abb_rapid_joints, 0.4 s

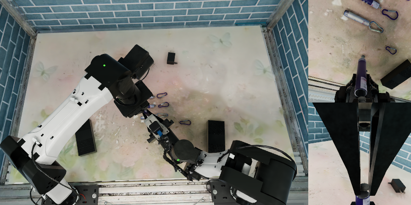R joints 61 101 23 82 25 -14, 259 17 165, 81 59 4, 57 -79 21, 12. L joints -40 109 110 -83 13 -76, 263 27 201, -6 -26 -96, 57 -80 18, 7. Camera 52 -13 828, 35 0 -94, -3 -100 -2
T_ROB_R: MoveAbsJ [61.0,101.3,23.1,81.7,24.8,-14.4], vmax, fine, tool0;
T_ROB_R: g_MoveTo 11.9;
T_ROB_L: MoveAbsJ [-40.4,108.5,109.8,-83.4,13.2,-76.1], vmax, fine, tool0;
T_ROB_L: g_MoveTo 6.9;

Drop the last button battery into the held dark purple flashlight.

T_ROB_R: g_MoveTo 0.0;
T_ROB_L: MoveAbsJ [-40.5,108.0,108.1,-82.3,13.1,-76.0], vmax, fine, tool0;
T_ROB_L: g_MoveTo 0.0;
